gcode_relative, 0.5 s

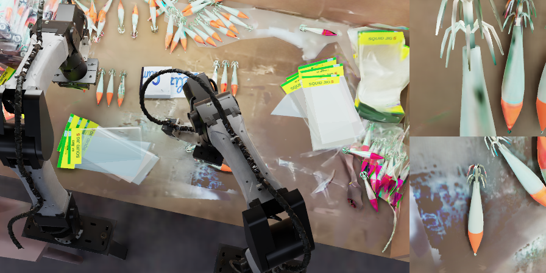R 228 -70 123, 0 0 -100, 99 -12 0, 45. L 339 280 72, -1 0 -100, 16 -99 0, 13. Camera -75 -114 1168, 30 6 -95, 21 -98 0

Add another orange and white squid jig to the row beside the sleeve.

T1 G91 G1 X-3.9 Y-20.4 Z-68.1 A0.0 B0.1 C-1.6 S35.9
T2 G91 G1 X-8.7 Y2.6 Z-38.8 A0.2 B-0.4 C-2.0 S7.8
